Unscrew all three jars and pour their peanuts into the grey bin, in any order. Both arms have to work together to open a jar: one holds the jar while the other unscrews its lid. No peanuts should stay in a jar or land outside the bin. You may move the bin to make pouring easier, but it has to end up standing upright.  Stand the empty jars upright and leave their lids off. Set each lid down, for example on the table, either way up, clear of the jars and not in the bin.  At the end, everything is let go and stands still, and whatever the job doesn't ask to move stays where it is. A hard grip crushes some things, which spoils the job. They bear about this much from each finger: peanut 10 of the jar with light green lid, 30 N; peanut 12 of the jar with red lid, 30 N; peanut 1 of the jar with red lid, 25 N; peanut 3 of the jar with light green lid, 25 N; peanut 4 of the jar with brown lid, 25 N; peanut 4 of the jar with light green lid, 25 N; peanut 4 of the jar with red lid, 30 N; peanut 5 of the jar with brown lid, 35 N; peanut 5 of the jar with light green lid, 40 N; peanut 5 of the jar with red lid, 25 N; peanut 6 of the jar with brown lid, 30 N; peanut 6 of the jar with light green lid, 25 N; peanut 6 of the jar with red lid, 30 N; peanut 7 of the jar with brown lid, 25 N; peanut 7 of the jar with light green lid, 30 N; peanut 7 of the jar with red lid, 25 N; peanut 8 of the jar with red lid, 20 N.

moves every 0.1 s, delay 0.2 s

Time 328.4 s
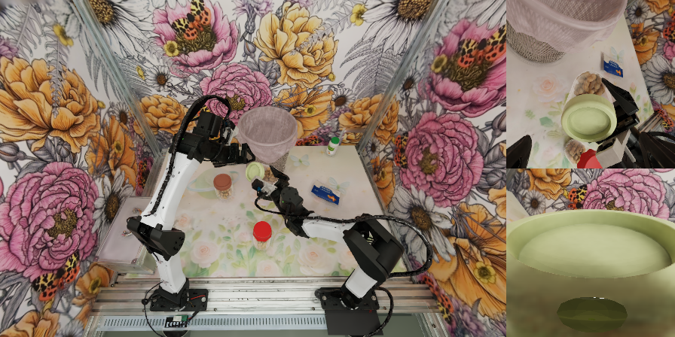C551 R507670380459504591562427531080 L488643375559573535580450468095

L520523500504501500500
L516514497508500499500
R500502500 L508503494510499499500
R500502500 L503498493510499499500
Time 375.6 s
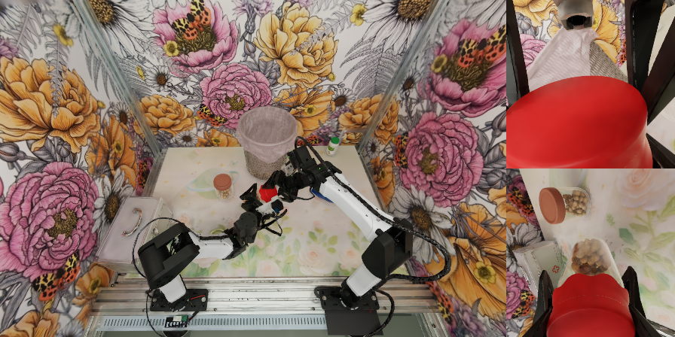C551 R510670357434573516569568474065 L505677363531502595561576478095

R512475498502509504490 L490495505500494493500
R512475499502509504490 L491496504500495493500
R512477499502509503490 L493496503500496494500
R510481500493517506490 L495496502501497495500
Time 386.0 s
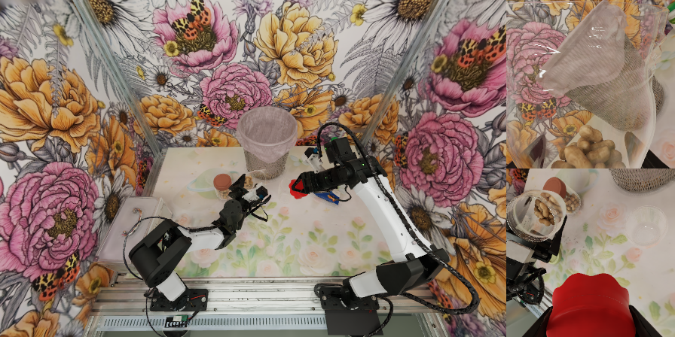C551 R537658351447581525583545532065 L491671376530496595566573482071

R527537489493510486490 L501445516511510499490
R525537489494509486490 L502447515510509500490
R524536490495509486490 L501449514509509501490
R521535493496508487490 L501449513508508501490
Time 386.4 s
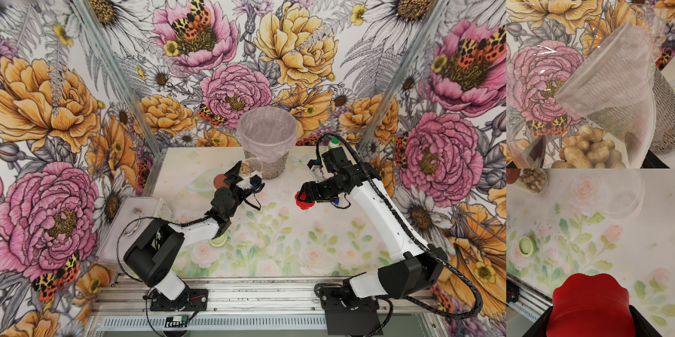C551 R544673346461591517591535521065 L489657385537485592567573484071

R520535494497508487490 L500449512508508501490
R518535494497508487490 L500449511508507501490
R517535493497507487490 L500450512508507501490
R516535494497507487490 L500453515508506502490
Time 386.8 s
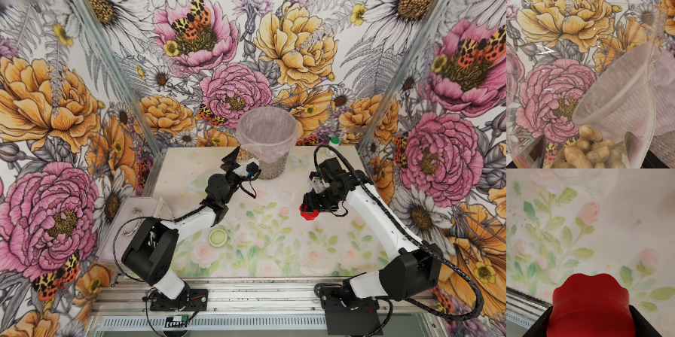C551 R549685343472595511595527514065 L488645390541479588567573486071

R516536494497507487490 L501458519508506502490
R516539494496507486490 L503467525507506503490
R515541494495507486490 L505476529505506504490
R515542495494507485490 L506481532504506505490
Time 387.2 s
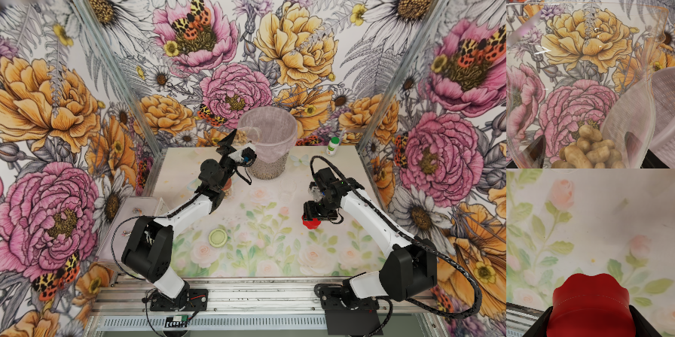C551 R552696339482598506598517509065 L487629397545468583567574492071

R514541495495507485490 L506480533505506504490
R512536498497506487490 L505480535506506504490
R511531499499506489490 L505482536506507504490
R509527501500505492490 L505486537506507504490
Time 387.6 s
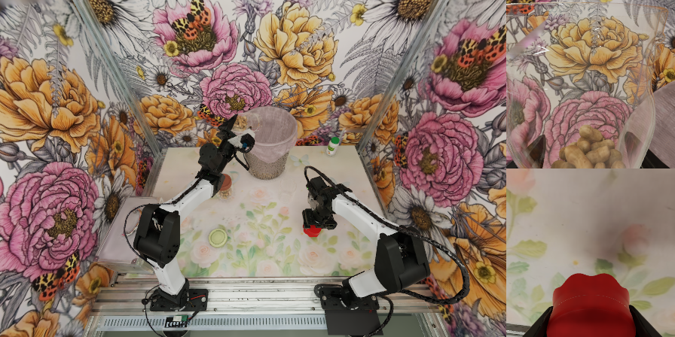C551 R554709337494600498600506504065 L488622408550463578565576495070

R508526502501504494490 L505488538507507504490
R507524501501503496490 L505491538507507503490
R506521501501502496490 L505492539507507503490
R506514501501502496490 L503494537506506503490
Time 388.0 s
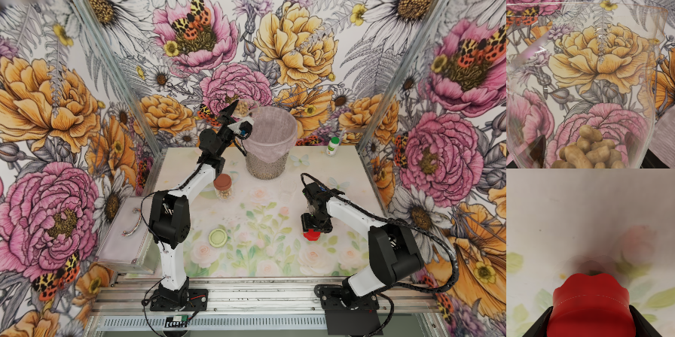C551 R555716336497600497600503502065 L489617422556456570563578499070

R506508501501502496490 L502495536505505502490
R506505500501502496531 L501498531504504502490
R507504498500502496531 L500502528503503501490
R507504497500502496522 L500507522500503501490
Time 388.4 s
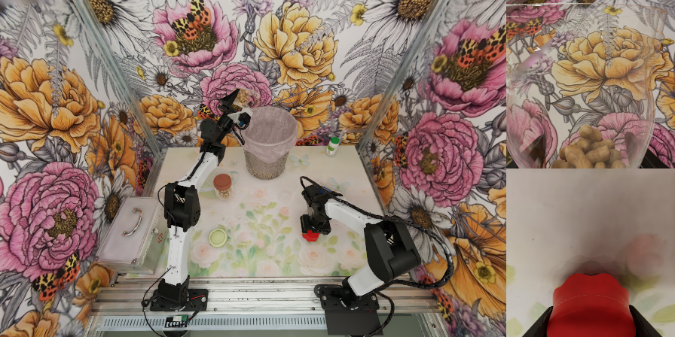C551 R555719338497600499600503502073 L489614433559448561562578507070

R507504496499502496500 L499509518498502501490
R507496496499502496500 L500509513509489514490
R507488496499502495500 L500507509521476527490
R507475496499502496500 L501505507533465538490
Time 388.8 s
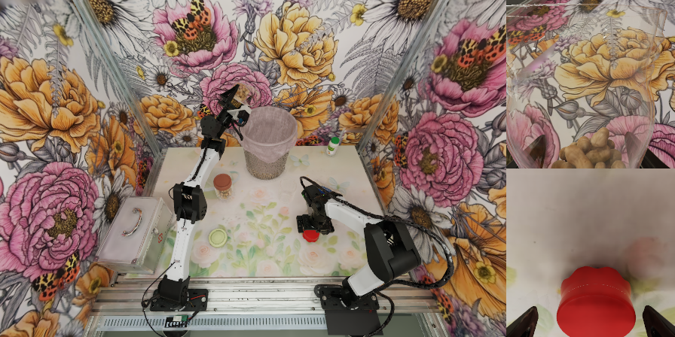C551 R555719338496600499600504502095 L488614438561445557557581517070

R506462498500502496500 L501504505540460543490
R500459500506499498500 L500503505543457546490
R494462500511496500500 L500503505545455548490
R485473500514492503500 L504500497537471536490
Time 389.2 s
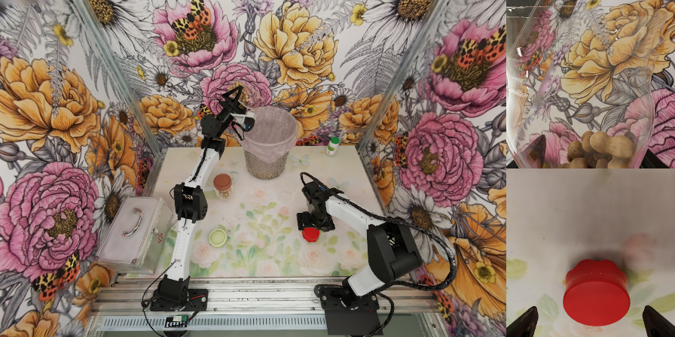C551 R554711339496600501600504502095 L489615439562446557517580558070

R477481505516490505500 L509497488527487526490
R470490511517489506500 L512494480519500517490
R465496514518489507500 L513492475516506513490
R462498517518489508500 L512491474513508511490
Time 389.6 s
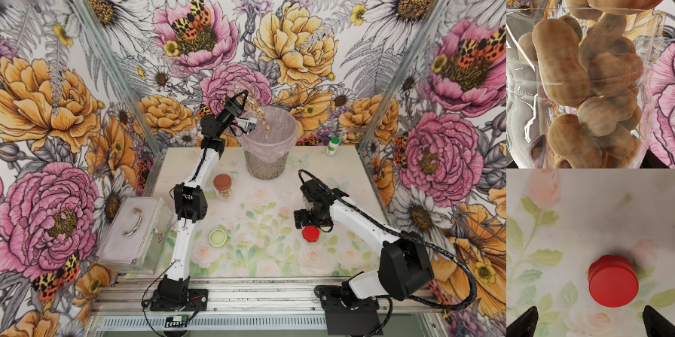C551 R547704340489598514599509514095 L490615436568447551482556581070

R460497520519490510500 L511492475511509510490
R459496523519491511500 L506494484506506507490
R457496524519491511500 L502494491503503504490
R456498524519491511500 L500494496
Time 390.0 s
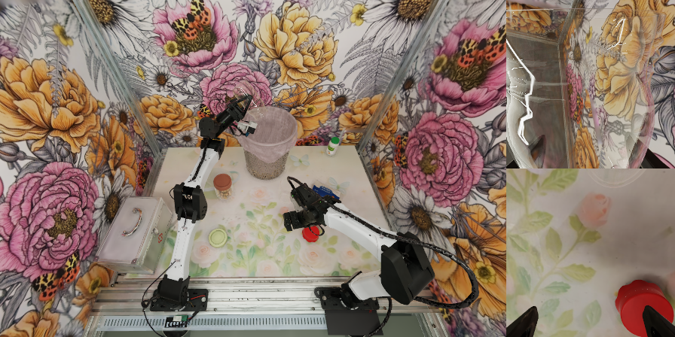C551 R535705343479594526595514528095 L494614429577448537486543589070

R456501524519491511500 L499493499
R456504524518492510500 L499494500
R456502525519492511500 L498493501
R455500527520492512500 L498494502
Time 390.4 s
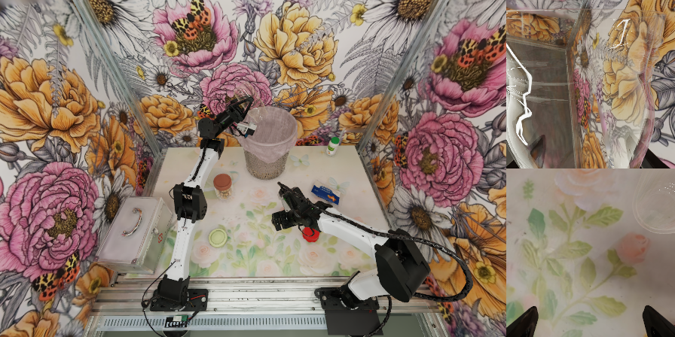C551 R522707348467587537590518540095 L494614427579449534487540591071

R456499527521493512500 L498494502497499499490
R455497528522493513500 L498494502497499499490
R455496529523493514500 L498494502497499499490
R455493530525493515500 L498494502497499499490
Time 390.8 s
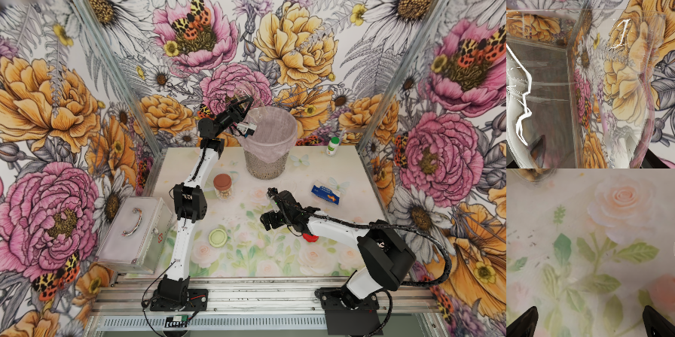C551 R509710354455577545584519552095 L494614427579449534487539591071

R456491531526493516500 L498494503497498499490
R457488531528493517500 L498494503497498499490
R458486531529494517500 L498495503497499499490
R461483529530495518500 L498494503497499499490
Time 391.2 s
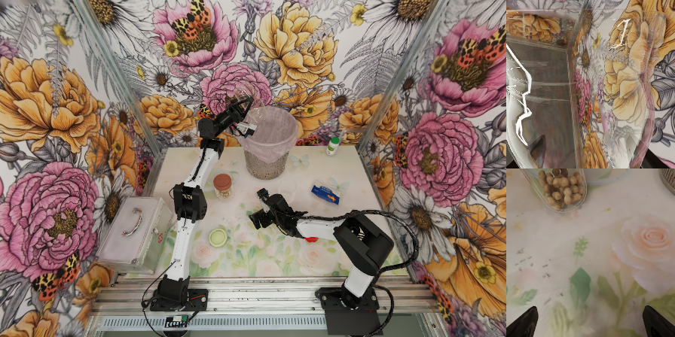C551 R497714361443562554577517562095 L494614427579449534487539591071

R464479527529496518500 L498494503497499499490
R472474522524498516500 L499498505496499499490
R475468521524499516500 L499503507495499500490
R476466520524499515500 L499504508494499500490
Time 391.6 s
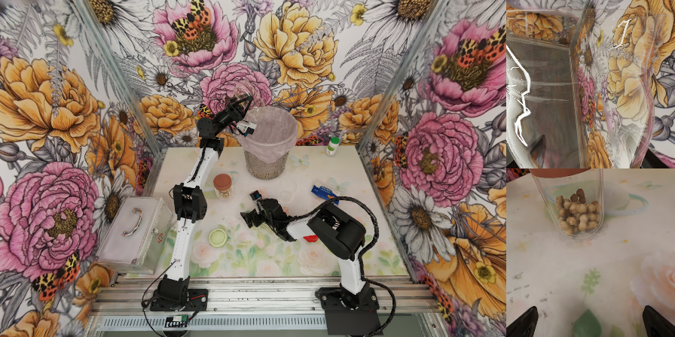C551 R487717368433542561571510570095 L494611426579447532487537592071

R478472518522500514500 L499504508494499500490
R485479513517501511500 L499504508494499500490
R489480510515501510500 L500504508494499500490
R490479509514501510500 L499504508494499500490
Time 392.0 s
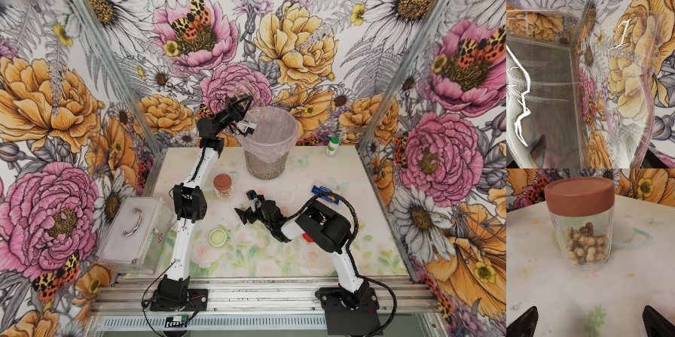C551 R481714372429528564568505573095 L494611426579447533487537592071

R490481510514502510500 L499503507495499500490
R490484509514502509500 L499502505496499499490
R493486507511502508500 L499501505497499499490
R494486507511503508500 L499501505497499499490
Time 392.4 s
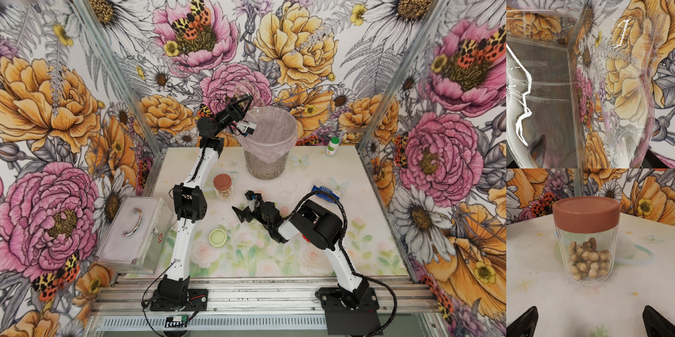C551 R478713374426517566567502574095 L494612427579448534487539591071

R495486508511503509500 L499501504497499499490
R496487507509503508500 L499501505497499499490
R499490505507503506500 L499502505497499499490
R501489503505503505500 L499502505497499499490
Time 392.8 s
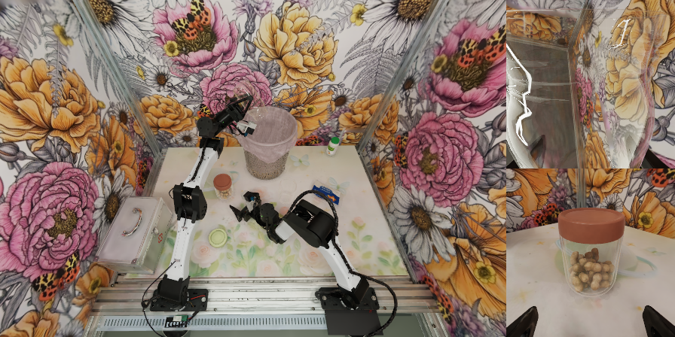C551 R476712375425509566566499575095 L494612427579448534487539591071

R501489503504503504500 L499502505497499499490
R501492503503503504500 L499502505497499499490
R501492503503503503500 L499502505497499499490
R501493503503503503500 L499502505497499499490
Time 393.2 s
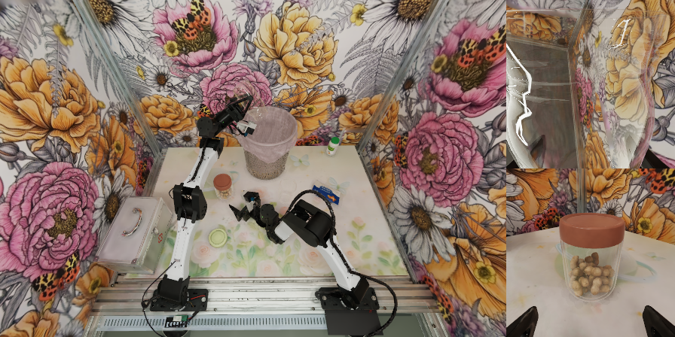C551 R476711375425507566566498575095 L494612427579448534487539591071

R501493503503503504500 L499501504497499499490
R501493503503503504500 L499501503
R501493503502503504500 L499500502
R501494503502503503500
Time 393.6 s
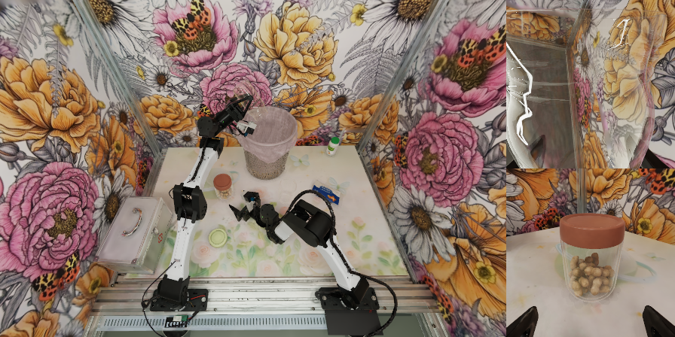C551 R476711375425506566566498575095 L494612427579449535486540590071

R501494503502503503500
R501494503502503503500
R501494503502503503500
R501494503502503503500
R501494503502503503500
R501495503502503503500
R501496502501502502500 L500498499
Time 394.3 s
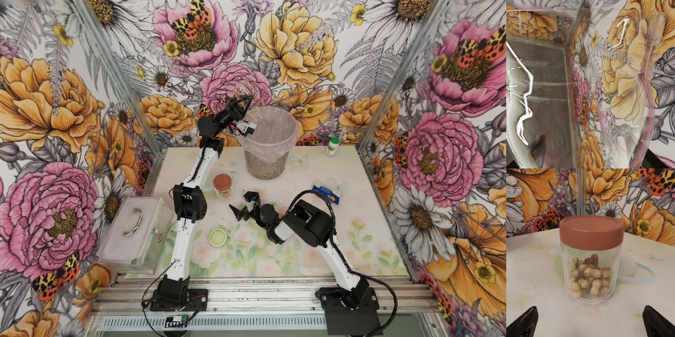C551 R476710375426505567567498574095 L494613428578449536486542590071

R501499502 L500497498
L500497498
L500497498
L500496497
